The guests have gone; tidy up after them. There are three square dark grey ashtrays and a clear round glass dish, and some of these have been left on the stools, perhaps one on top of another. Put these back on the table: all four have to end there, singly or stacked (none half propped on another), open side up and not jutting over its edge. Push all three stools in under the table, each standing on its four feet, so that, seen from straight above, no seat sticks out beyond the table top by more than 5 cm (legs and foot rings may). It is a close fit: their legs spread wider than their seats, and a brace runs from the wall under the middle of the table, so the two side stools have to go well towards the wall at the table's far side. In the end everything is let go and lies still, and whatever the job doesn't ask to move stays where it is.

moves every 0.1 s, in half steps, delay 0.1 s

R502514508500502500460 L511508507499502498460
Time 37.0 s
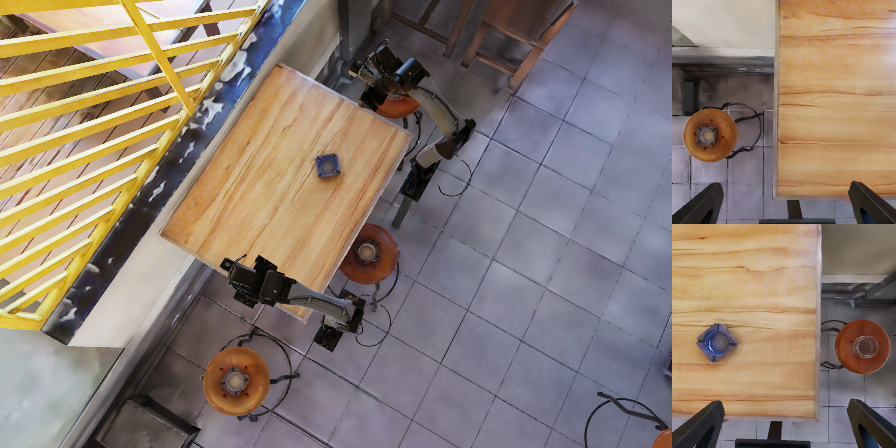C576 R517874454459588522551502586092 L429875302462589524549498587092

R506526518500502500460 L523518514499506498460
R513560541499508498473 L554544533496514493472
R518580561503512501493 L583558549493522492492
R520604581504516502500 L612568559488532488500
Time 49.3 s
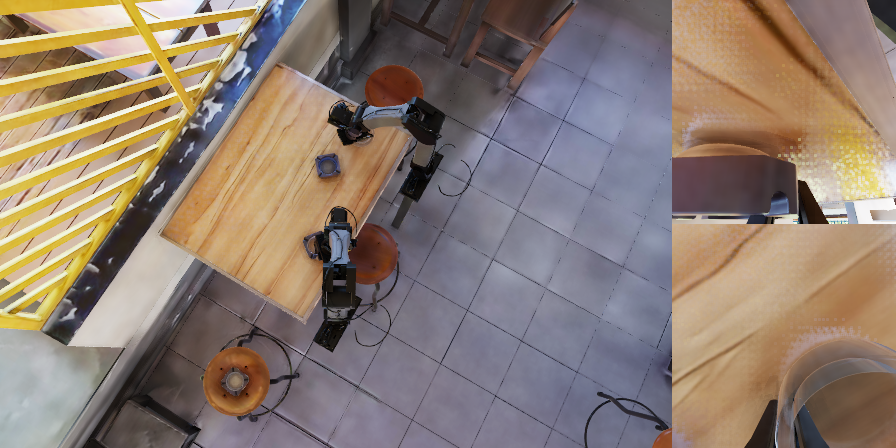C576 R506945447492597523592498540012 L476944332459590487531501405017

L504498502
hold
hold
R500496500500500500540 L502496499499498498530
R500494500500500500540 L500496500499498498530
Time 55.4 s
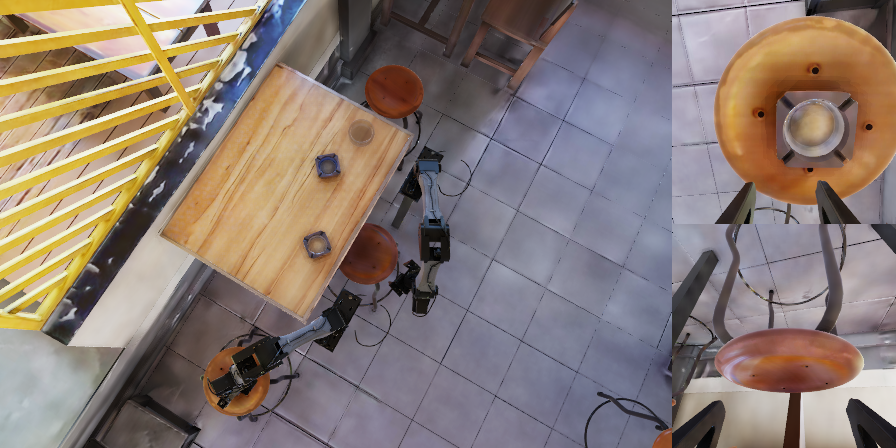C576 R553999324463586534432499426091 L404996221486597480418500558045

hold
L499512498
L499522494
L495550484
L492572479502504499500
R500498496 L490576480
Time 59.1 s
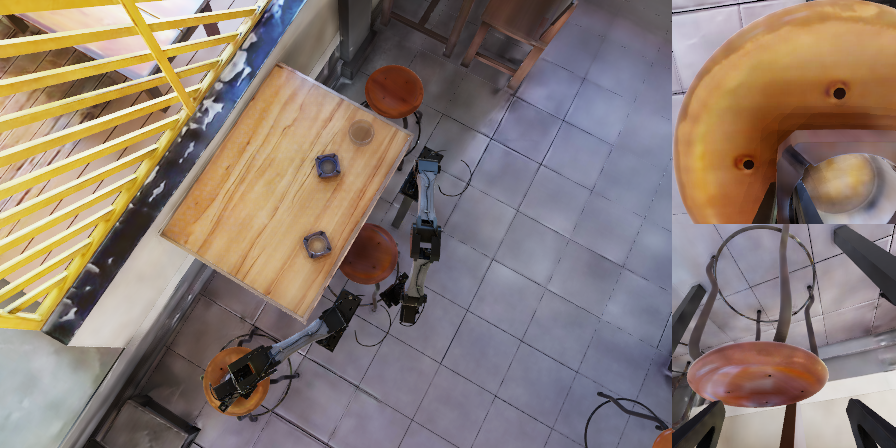C576 R544999311469592524424491436091 L402999216485597480419500559012

R480588517500536477500 L504500502
R481588516494542478500
R489594525495540480500
R500604523494534482500
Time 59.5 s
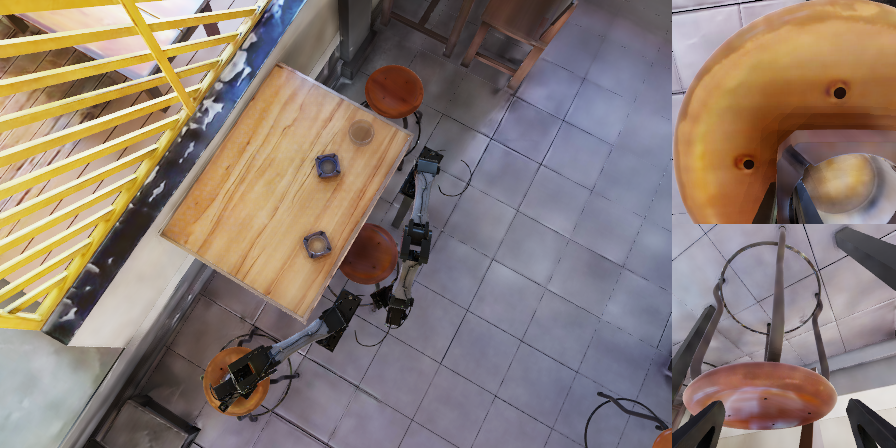C576 R538999309481595524413495452091 L402999216485597480419500559012

R511610522496522486500 L501484502
R512610521498512489500 L500470500
R507594524500508493500 L502440503
R499578529500506496500 L500412504
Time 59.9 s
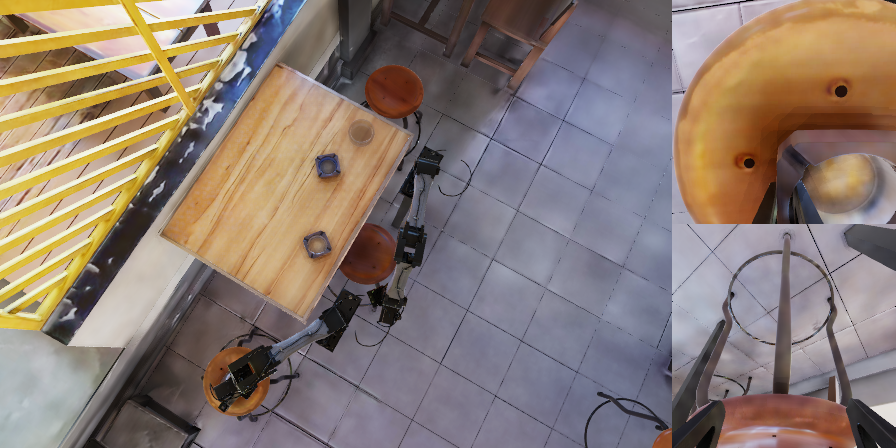C576 R539999310486596524409497458091 L402999216486597481419500559012

R496564533500504496500 L495394503499502503490
R493552535500504496500 L479378503495504508490
R494548548503504493500 L479378512495508508490
R494542552504502495500 L489382525497510507490
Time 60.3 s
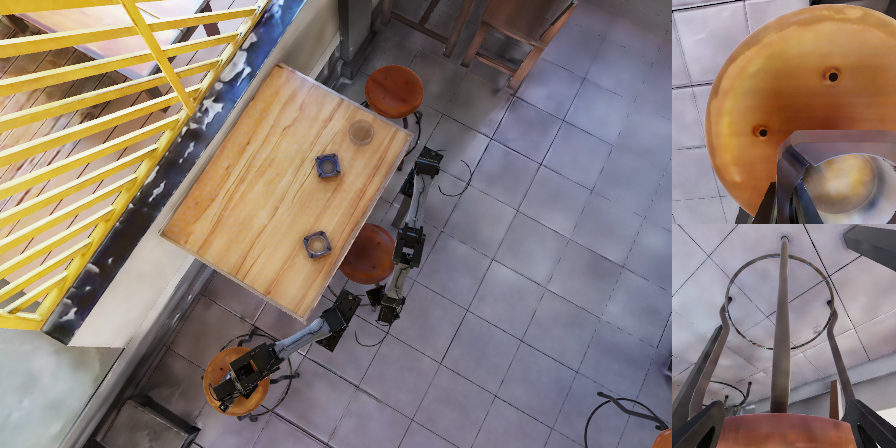C576 R538999312486596523408497460091 L404999217487597481419501559012

R496534537 L492414526498508504490
R497524525501498497500 L494418536499510503490
R493516516499494498500 L496416544499512503490
R494516525502492499500 L502404555499514503490
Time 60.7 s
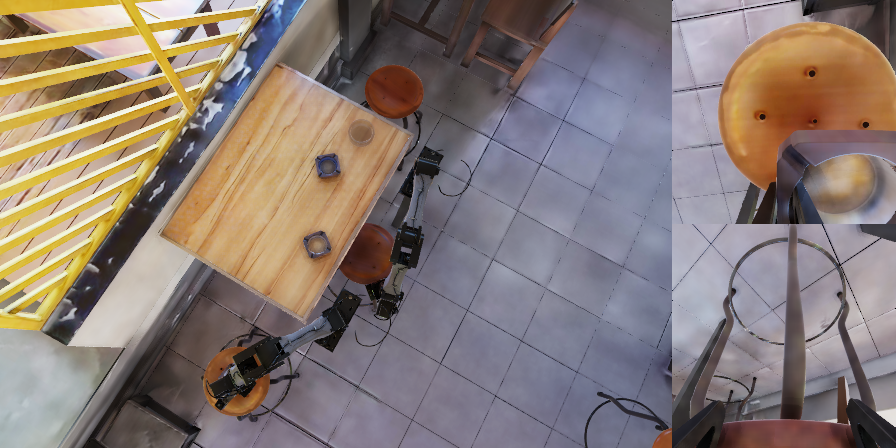C576 R538999318487596526408499461091 L405992222487597482422501562012

R493512520502492499500 L491416540499512505490
R493508527504490500500 L489416539497512507490
R492508542508486502500 L495420547499514505490
R491508555512482504500 L506412561499516503490
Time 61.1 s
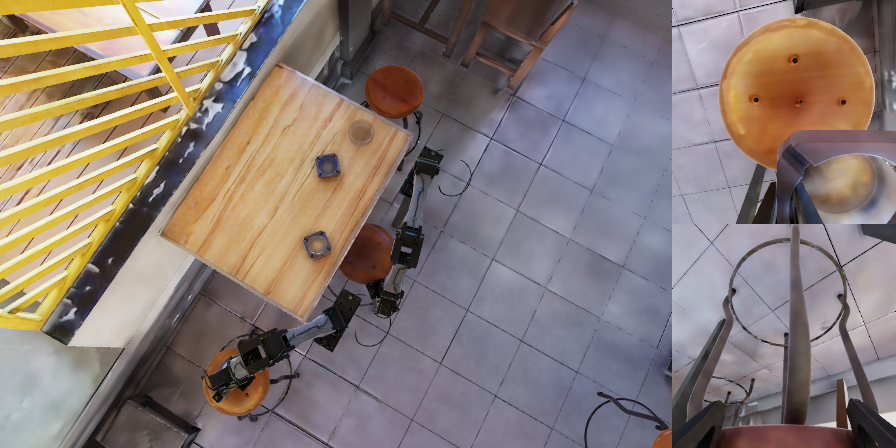C576 R539999319487596524409498459091 L405982228485597482425501566012

R492510556516484504500 L501426548499514503490
R488512570522480506500 L498424548499514505490
R486512585527478510500 L503426552499516505490
R485512600530474512500 L513418565499520503490
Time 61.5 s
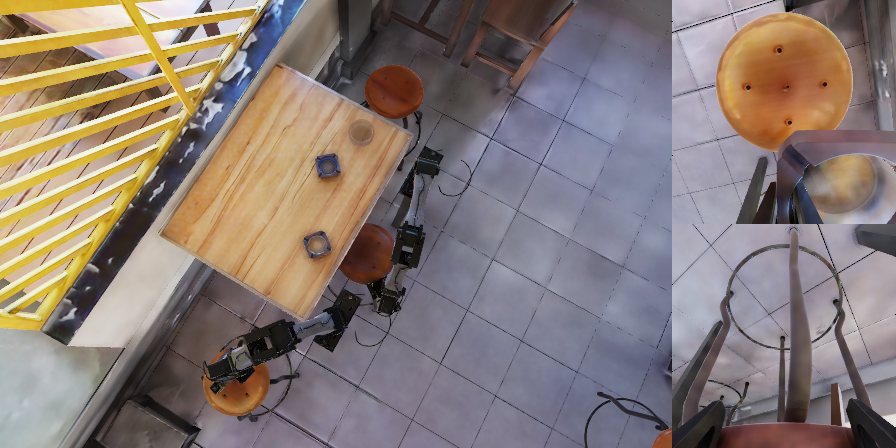C576 R540999319486597521411497454091 L406973235484597483429501571012

R481512597532478511500 L505432551500516504490
R475512603533476513500 L503430552500518504490
R470512609534474514500 L510432557499520503490
R467510617535472516500 L518424569501524502490
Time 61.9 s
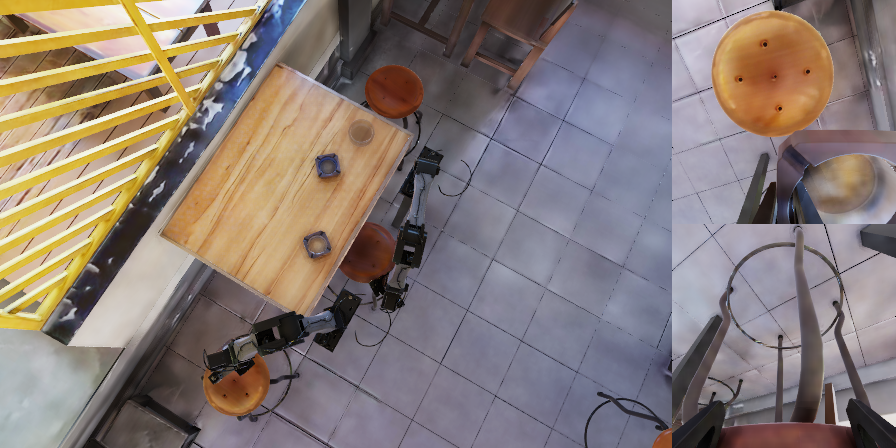C576 R541999323484596521414497448091 L407964243482597484435501576012

R467510608533476516500 L509434555499520503490
R463508610533474516500 L508434553500522504490
R462506604528474516500 L516436558501524502490
R460504605525472515500 L520426569501530502490
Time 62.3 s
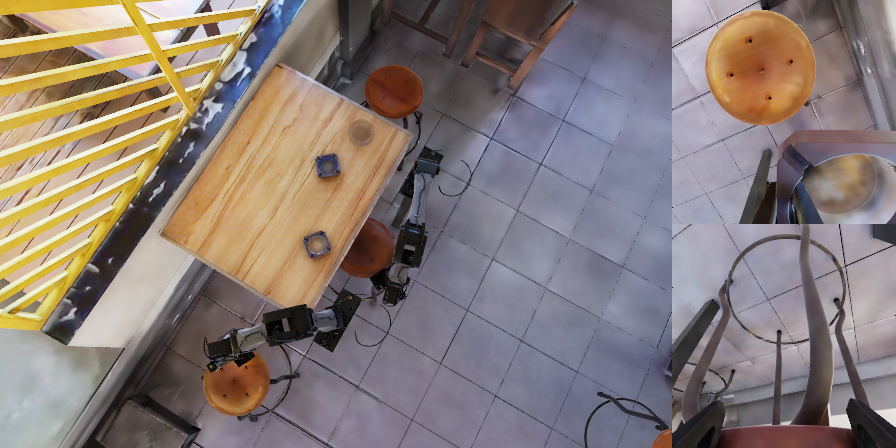C576 R541999330480595523419497441091 L408956250481597485443501582012

R458504590525478515500 L515438556501524502490
R456504589523476514500 L517438555501526502490
R454504595523476514500 L522440557503528501490
R452502596521474515500 L525428569501532502490
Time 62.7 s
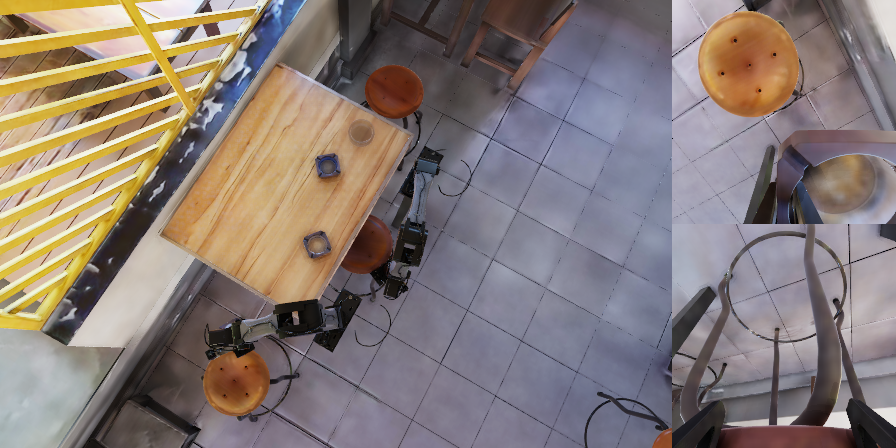C576 R541999335478595522424497435091 L409949258479597488452501588012

R453502589523478514500 L516438554502526503490
R450502588523476514500 L518440557502528503490
R448500589521474515500 L522442561501530502490
R448498585516474516500 L519434570502534503490
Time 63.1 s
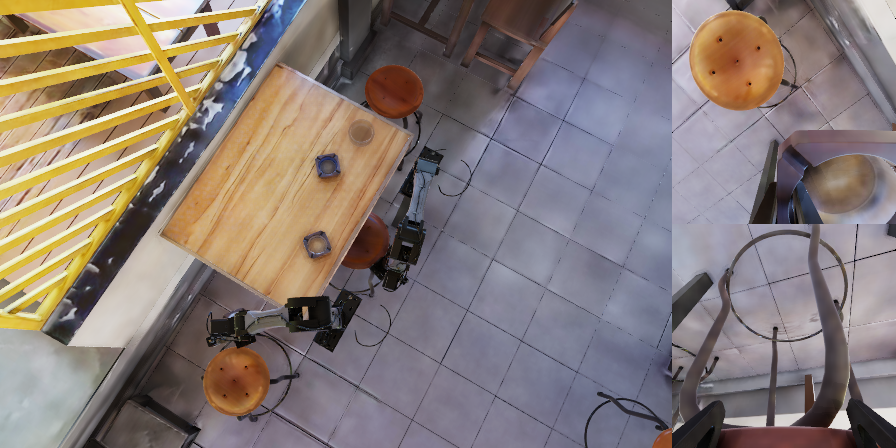C576 R539999342476595521430498429091 L412942266479597491464501593012

R446498588516472516500 L519432582502538508490
R443500588517470518500 L520438584502538508490
R443498580516472516500 L519446579502536508490
R443498576515472517500 L521458583504538507490
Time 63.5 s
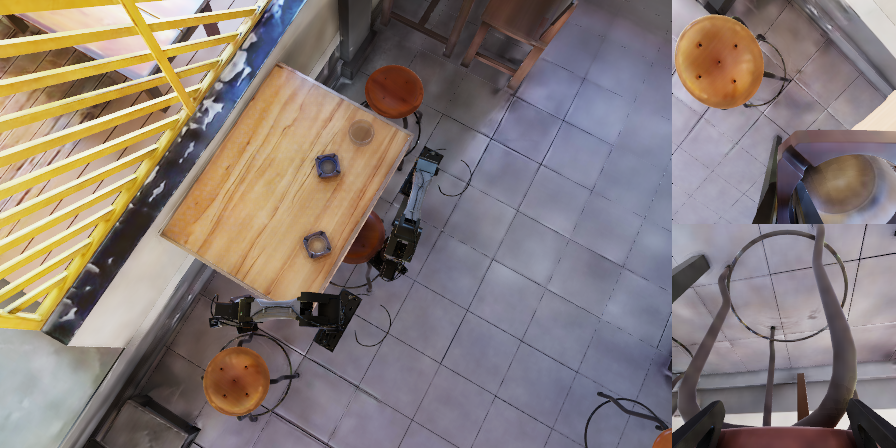C576 R537999352474595519438499421091 L416935279478597495484501599012

R440496571513472518500 L524466583503538505490
R442496563511474519500 L522470580504534507490
R442494555511476519500 L526476582504534507490
R442494546510478520500 L527482584504534507490
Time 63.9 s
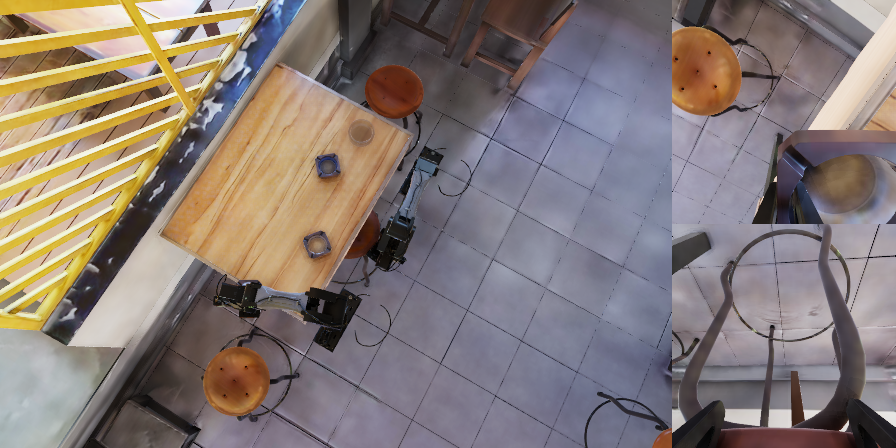C576 R534999359472594518445500416091 L419933290478597499500501600012

R446496542509480518500 L529488583503534505490
R449496535509484518500 L530496582503534505490
R450496530507486519500 L530504582503532505490
R454496525507488519500 L529510580505530504490
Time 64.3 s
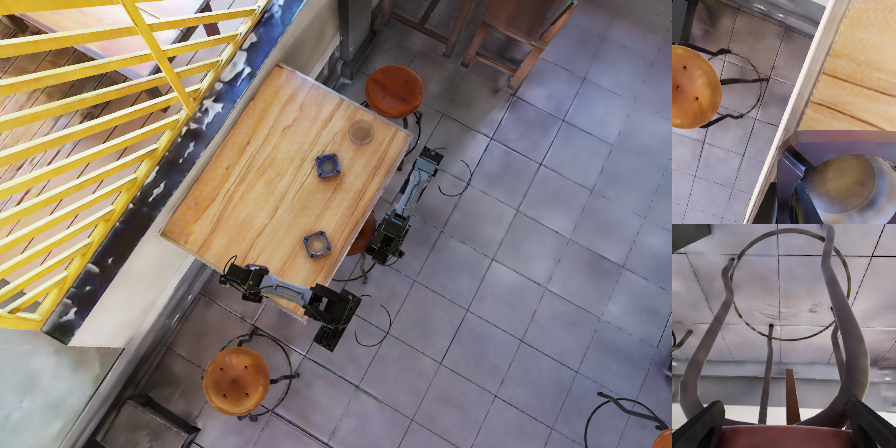C576 R531999363471594517451501413091 L423933305478598503521501598012

R458498523507490519500 L519506559505520504490
R460498519507492519500 L508516549506516506490
R462498518507492519500 L503524545506512506490
R462498518507494519500 L505528548506514506490
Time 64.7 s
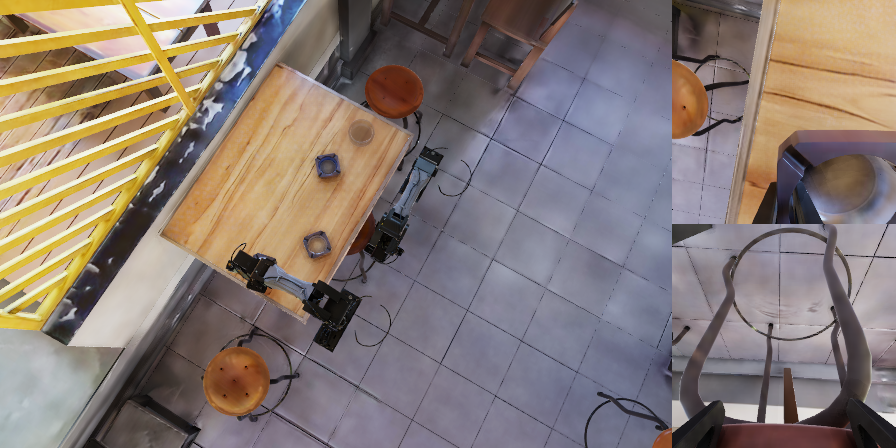C576 R531999364471594517453501412091 L427935312479598505530501595012

R463498515507494519500 L503518540506510506490
R465498516506496518500 L496516528507506508490
R468500517508498516500 L492518519507502508490
R471500515508498516500 L495522515506502506490
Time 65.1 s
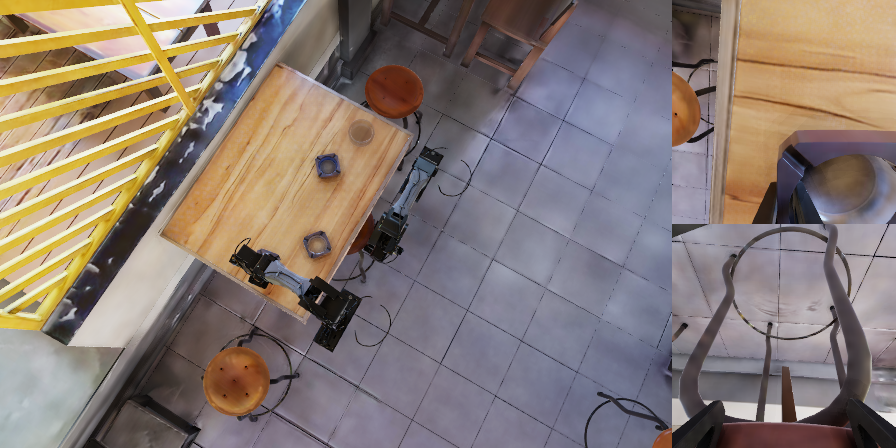C576 R529999365469594516455501411091 L428939316480598506535501594012

R477500512506498515500 L497520514506502506490
R482498506504500511500 L495516515506502506490
R489498502501500506500 L495516515507502508490
R492498498 L495514515507502508490
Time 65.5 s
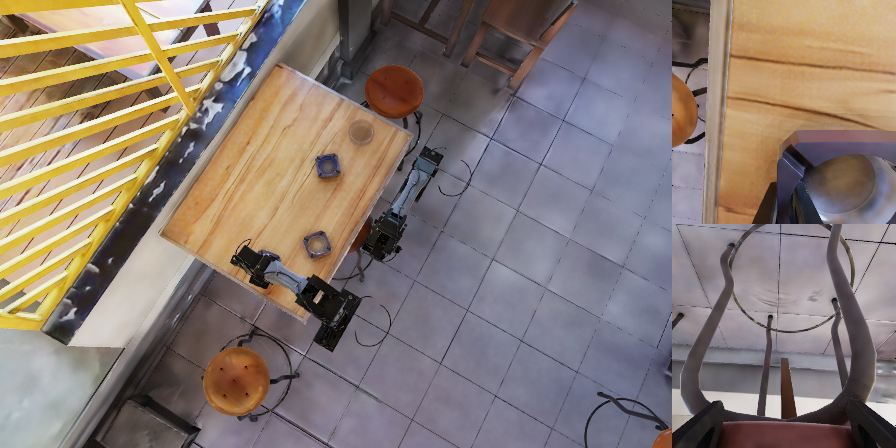C576 R527999367464592519456501410091 L428942316480598506535501594012

R495500499 L497512514506502506490
L495508515506502506490
L495504515506502506490
L497504514506502506490
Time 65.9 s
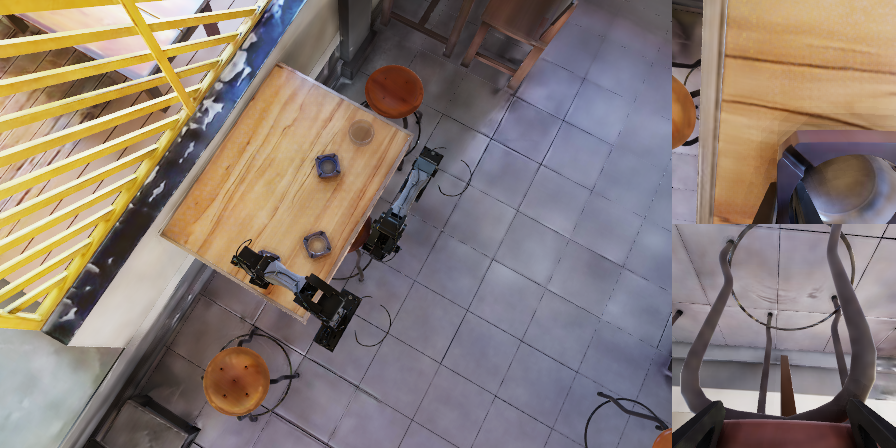C576 R526999367463591519456501410091 L427944316479598507535501594012

L498504513505502504490
L500502512505502504490
L500502512505502504490
L500502512505502504490
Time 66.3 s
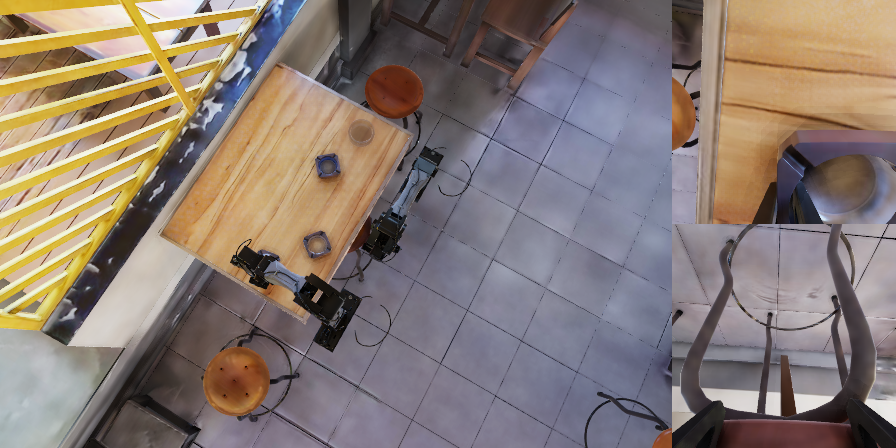C576 R526999367463591519456501410091 L427944316479597507535501594012

L501502509
L501502506
L503502505
L503502505
L503502505
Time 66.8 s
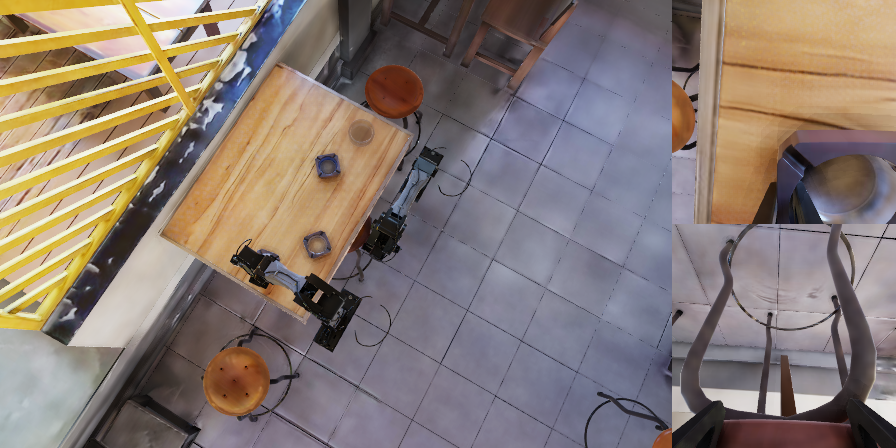C576 R526999367463591519456501410091 L427944317478597508536501593012

L503502505
L503502505
L503502505
L503502505
L503502505
L503502505
R513496490498502501487 L503502505503500501540
R526490485498502501487 L503500505503500501540
R559478470500506500492 L502496503503500501540
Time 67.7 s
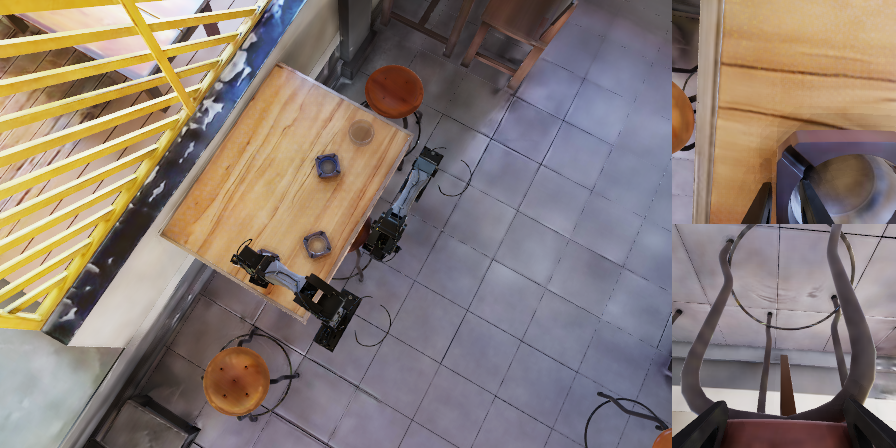C576 R526999367462591519456500410083 L427944317478597508536501593036

R590466456498512497500 L498490504501500502540
R631446438496530489500 L497478502501498502536
R657430439496550481500 L497468502501498502518
R659406450497572476500 L496434500
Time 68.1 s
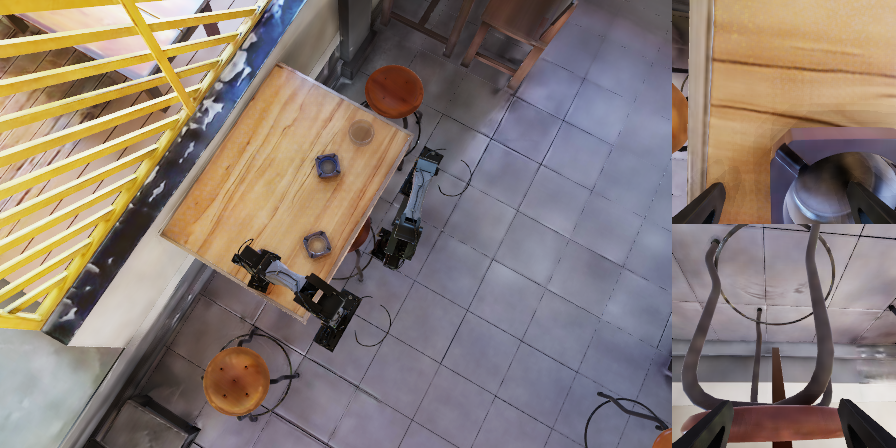C576 R536999353454588515455491411078 L428945317478597508537500593091

R661390469501586471500 L496400500
R642368504506596464500 L492390495502496503500
R625352526509600460500 L498402485503494501500
R596334552508604458500 L504438449499486494500
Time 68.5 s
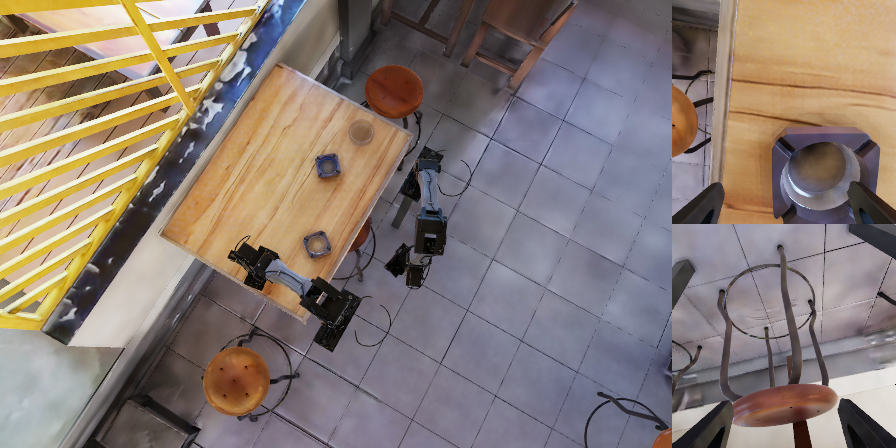C576 R550999338463592516428483433078 L425932319474596511537499593091

R577322563505606457500 L506460417497478488500
R555324584501610460500 L496478372499462487500
R541330608500610458500 L489488346502454487500
R538348626500610461500 L490506331505444485500
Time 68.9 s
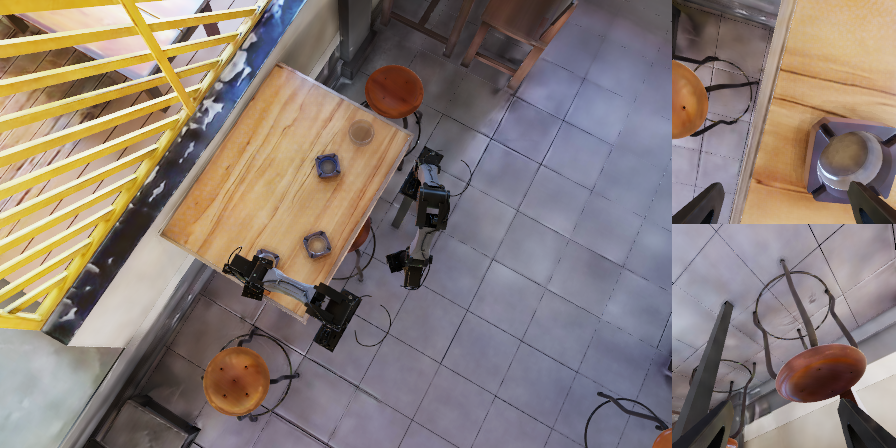C576 R549974338478596516405482475078 L422930303477597507518497598091

R539360628497606460500 L498526329508440481500
R541372627495604464500 L500542339512436481500
R542380624491604466500 L495558347515432482500
R544390628492604467500 L491580361519426482500
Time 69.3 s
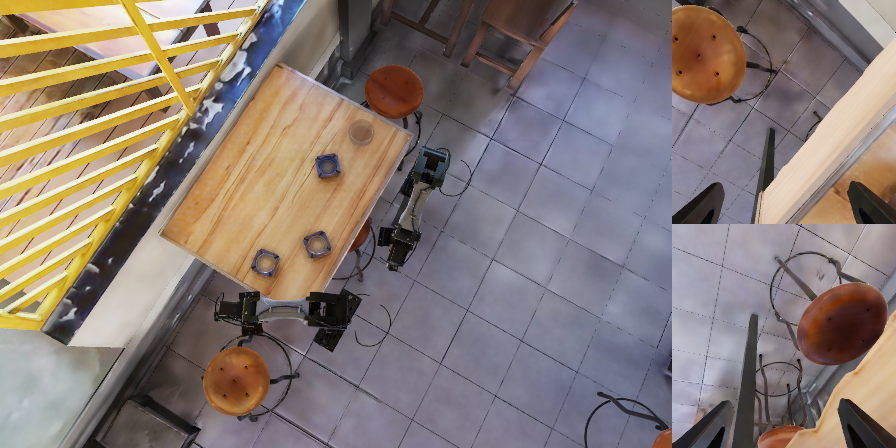C576 R541952352487599510405485527078 L420936274484599503478493597091

R546400628490602468500 L482588369521420488500
R550410631490602468500 L475594380524416493500
R553420632490600468500 L467594382524412497500
R558428628490598468500 L460590382524410502500
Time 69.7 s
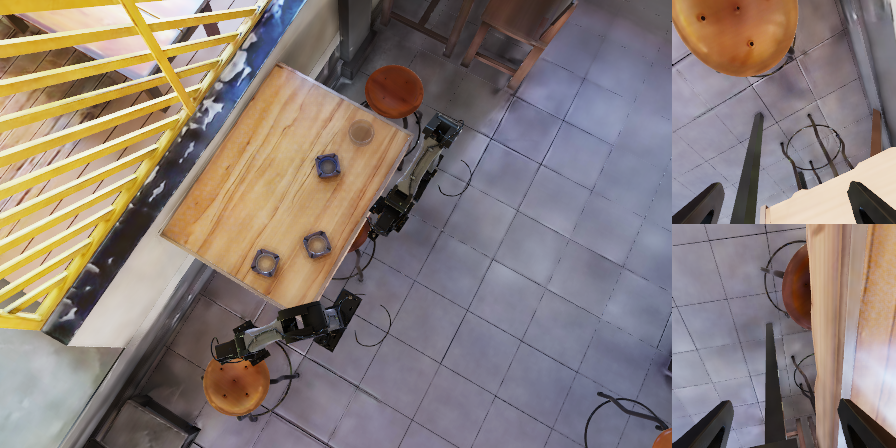C576 R534934370486599504431488571078 L421954254493599509439488578091

R561436626490598468500 L451586378522408506500
R566446619489594467500 L451584371524408509500
R564450611486592469500 L456584368527408510500
R564454595483586471500 L462588362528408511500
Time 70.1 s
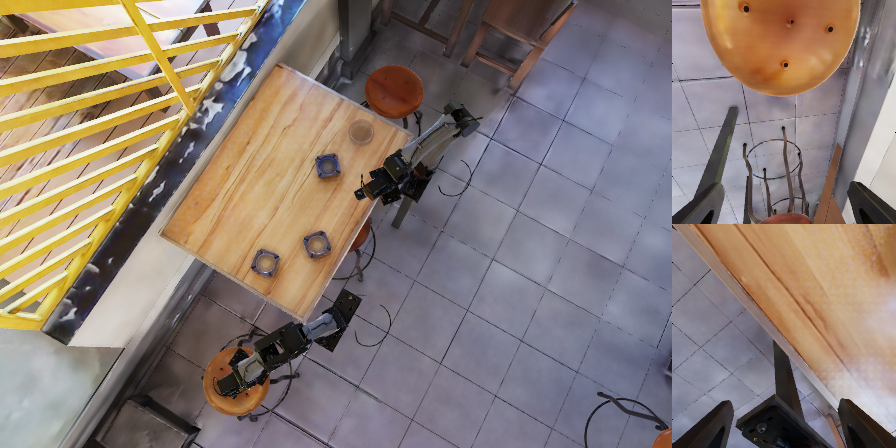C576 R531924393488599508476489597078 L416971235487598516411481540091

R559454579478580476500 L464588358530408512500
R558462566478574478500 L466588357530412515500
R554468556474570480500 L468586356528416516500
R551474551471566482500 L473584360526422517500
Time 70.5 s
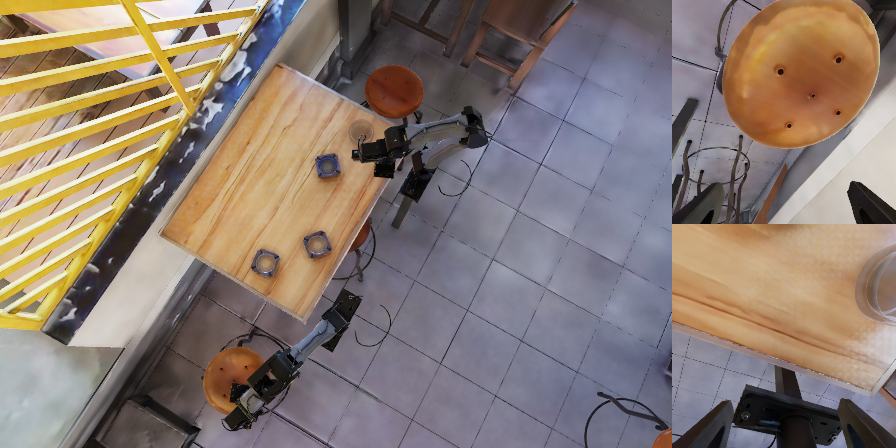C576 R532918413493599513522489597078 L412988212473594520404473495091

R547478547470564485500 L475582361524428516500
R541484541468564489500 L479572380521442515500
R532492539466564490500 L485560397519454512500
R528500544464568494500 L492540428514468508500
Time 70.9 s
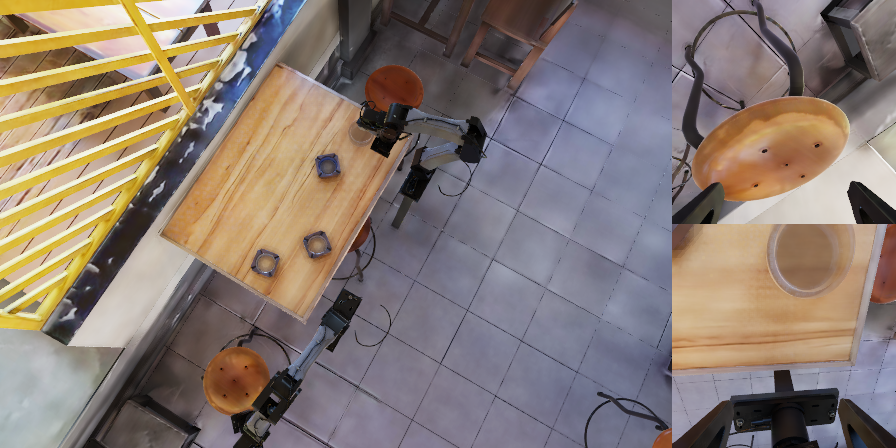C576 R537915432502599514560488579078 L409999191459590515413467464091

R521506548461574497500 L497526453514476503500
R516516551462578502500 L506514483514484501500
R507522554463582508500 L512508497515490498500
R501534556464586514500 L517508506514492496500
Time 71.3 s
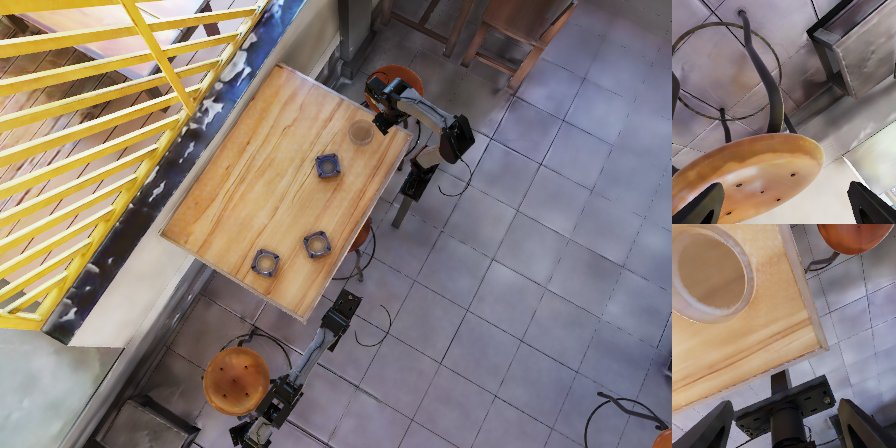C576 R545918449514599503587486548078 L406999184455588513417464457091

R495540561467590519500 L519508505512494497500
R491552559468594521500 L518508503511494496500
R486558559470596525500 L518508503511494496500
R485568553470598527500 L518506503510496497500
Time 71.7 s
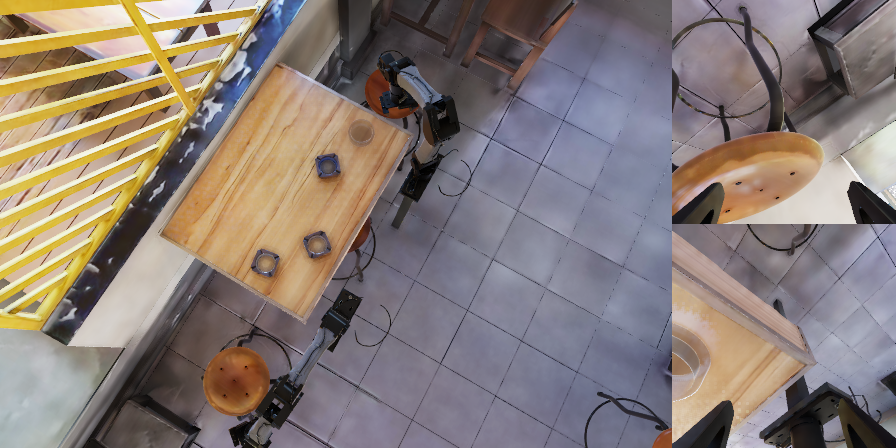C576 R552927465513598489599487506078 L406999184455588514418465455091

R484574551469600530500 L514504503508498498500
R482582548469602535500 L507502503
R479588547470602536500
R479592543472604540500 L497498502
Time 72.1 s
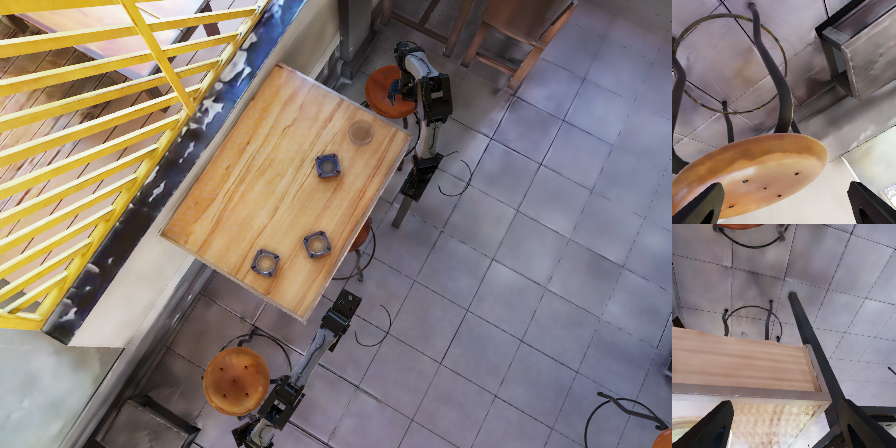C576 R559940476503597477593489466078 L408999184456588517418468453091

R476596542475604543500
R475600540478604548500
R475602543480606549500
R475608543485606553500
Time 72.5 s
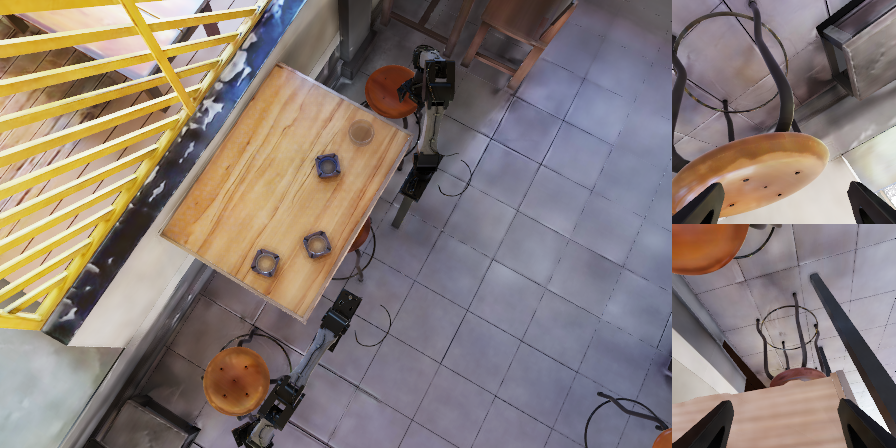C576 R567963484480594474563492423078 L409999185456588517418468453091

R474612546488606554500
R476620545492606556500
R477626539494604560500
R478632537498602559500
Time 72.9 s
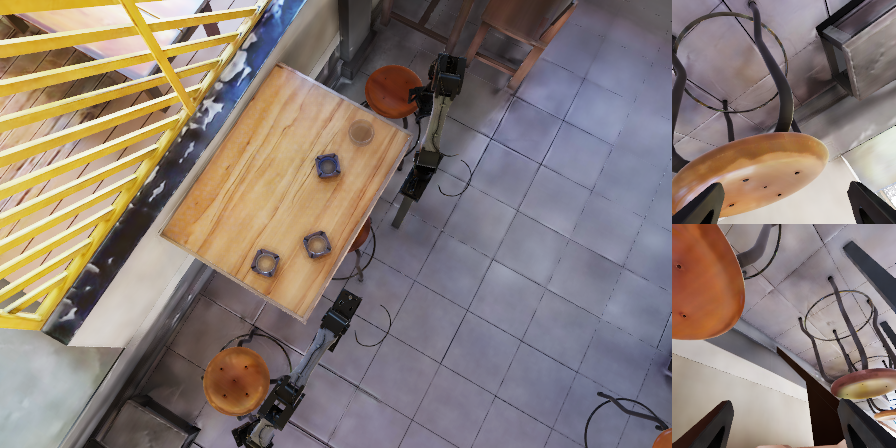C576 R573983490461591486526496403078 L408999185456588517418468453091

R482634536503600559500
R482632536507594554500
R484626540512586551500
R483600545513572546500
